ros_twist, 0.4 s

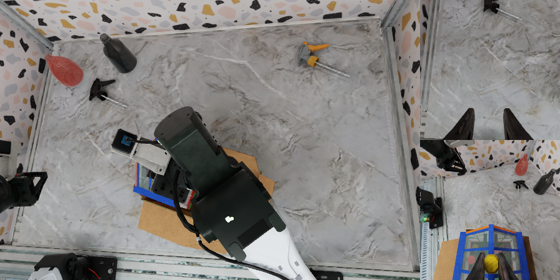R 245 -16 352, 23 77 -60, 95 -30 -2, 16. L 233 326 227, 53 2 -85, 4 -100 0, 32. Camera 146 -210 844, 27 18 -95, 4 -98 -17

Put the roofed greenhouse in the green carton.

right_twist: {linear: {x: 0.002, y: 0.003, z: -0.086}, angular: {x: 0.00, y: 0.00, z: 0.00}}
right_gripper: {position: 0.000}
left_twist: {linear: {x: 0.000, y: 0.000, z: 0.000}, angular: {x: 0.00, y: 0.00, z: 0.00}}
left_gripper: {position: 0.032}
